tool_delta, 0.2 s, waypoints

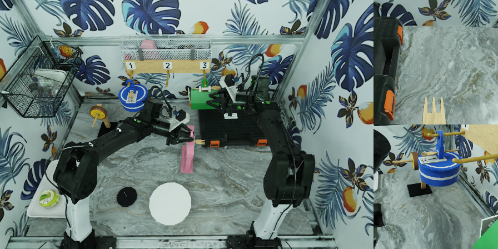R 94 574 585, -93 18 32, 32 -2 95, 35. L 12 688 493, 93 35 -5, -4 -6 -100, 31. Camera 898, 0 78 63, 100 0 0

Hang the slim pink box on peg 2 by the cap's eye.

R516518498499507499501 L527497481512507502493
